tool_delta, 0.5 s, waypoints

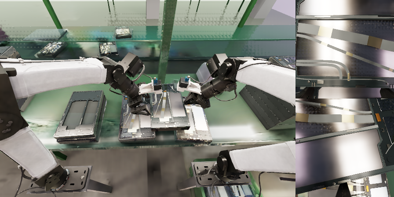R 176 426 334, -53 84 12, 17 -3 98, 0. L 1 434 327, 56 83 0, 2 -1 -100, 94. Camera 557, 0 77 64, 100 -1 0

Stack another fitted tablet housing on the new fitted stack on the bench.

R595489541504514496500 L450502460499507504501
